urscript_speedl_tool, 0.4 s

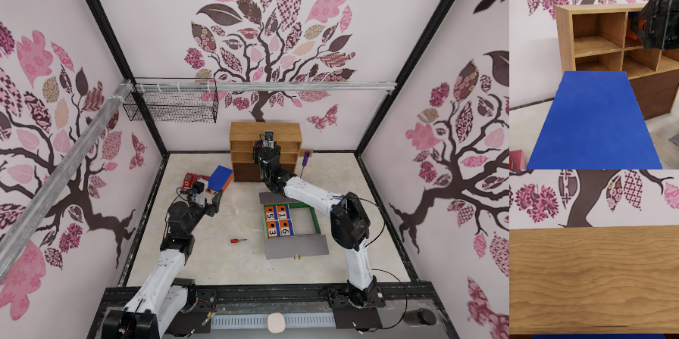R 55 609 641, 0 12 99, 100 2 0, 64. L -151 652 437, 41 9 91, 91 0 -41, 64. Camera 890, 1 77 64, 100 -1 0

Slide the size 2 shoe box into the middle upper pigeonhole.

speedl(in_tool([-0.001, 0.000, 0.001, 0.00, 0.00, 0.00]), a=5) # right
rq_move(93) # right
speedl(in_tool([0.000, 0.000, 0.000, 0.00, 0.00, 0.00]), a=5) # left
rq_move(93) # left
